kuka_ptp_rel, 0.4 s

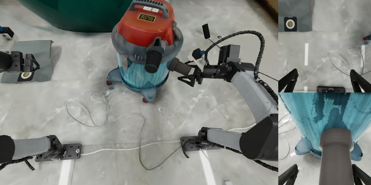R joints -9 72 57 -43 -54 -52, 300 -257 222, 44 75 -49, 87 -50 0, 93. L joints 13 77 98 -83 5 11, 277 399 308, 47 2 -88, 2 -100 -1, 93. Camera -83 -1 727, 48 -7 -87, -7 -100 4

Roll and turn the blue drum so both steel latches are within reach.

R: PTP_REL {A1 9.01, A2 -8.93, A3 -3.87, A4 -2.12, A5 4.28, A6 5.20}
